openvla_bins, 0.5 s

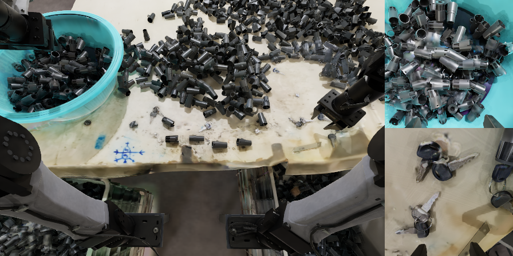R 405 -21 558, 2 41 91, 62 71 -33, 43. L -377 -209 446, -20 -6 98, 98 -5 20, 59. Camera 563, -1 -42 -91

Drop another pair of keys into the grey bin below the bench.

121 119 136 128 127 127 117 128 128 128 128 128 128 167
